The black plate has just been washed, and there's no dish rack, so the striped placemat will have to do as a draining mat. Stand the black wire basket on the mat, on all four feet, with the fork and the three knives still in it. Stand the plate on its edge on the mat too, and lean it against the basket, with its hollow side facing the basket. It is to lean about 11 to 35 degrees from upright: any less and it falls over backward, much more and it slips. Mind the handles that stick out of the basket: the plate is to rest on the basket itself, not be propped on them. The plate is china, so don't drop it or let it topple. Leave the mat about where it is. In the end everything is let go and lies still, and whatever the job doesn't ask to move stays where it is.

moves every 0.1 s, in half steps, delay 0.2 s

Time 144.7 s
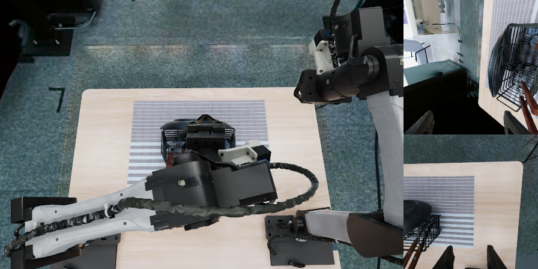C572 R561637319489595530599511503036 L503627293502565576502576435075

L492506497497502508500
L492506497497502508500
L492506495497502508500
L493506495497502508500
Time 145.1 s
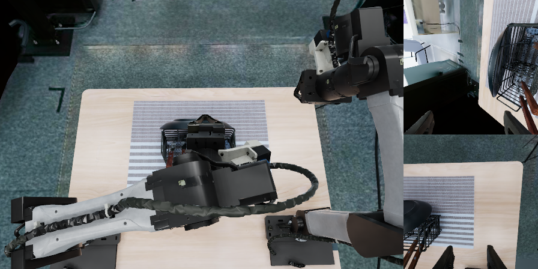C572 R561637319489595530599511503036 L503627293502565576502576435075

L492508495497502508500
L492506497497502508500
L492506497497502508500
L492506497497502508500
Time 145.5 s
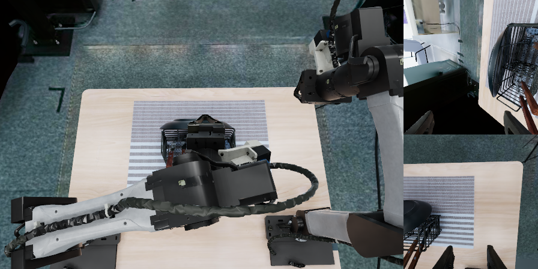C572 R561637319489595530599511503036 L503627293502565576502576435075

L492506495497502508500
L492506495497502508500
L493506495497502508500
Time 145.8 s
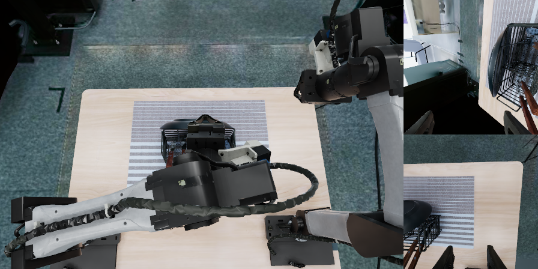C572 R561637319489595530599511503036 L503627293502565576502576435075

L494506497497502508500
L494506497497502508500
L494506497497502508500
L494506497497502508500
done
